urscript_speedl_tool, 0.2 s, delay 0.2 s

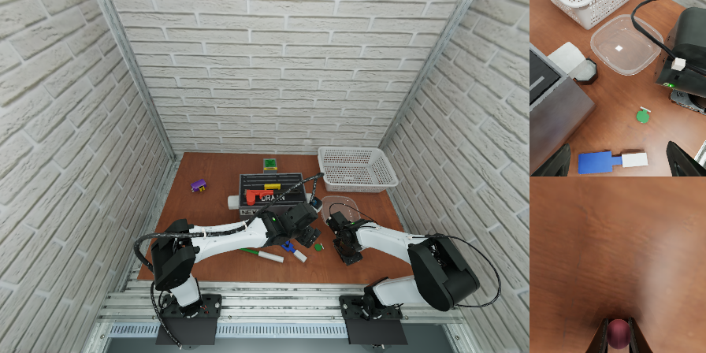R 338 851 317, 22 97 6, 33 -1 -94, 19. L 159 688 364, 52 71 48, 68 -1 -73, 84. Camera 865, 1 76 65, 100 -2 0

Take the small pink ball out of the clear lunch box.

speedl(in_tool([-0.002, -0.003, 0.000, 0.01, 0.01, 0.00]), a=5) # right
rq_move(222) # right
speedl(in_tool([0.000, 0.000, 0.000, 0.00, 0.00, 0.00]), a=5) # left
rq_move(29) # left
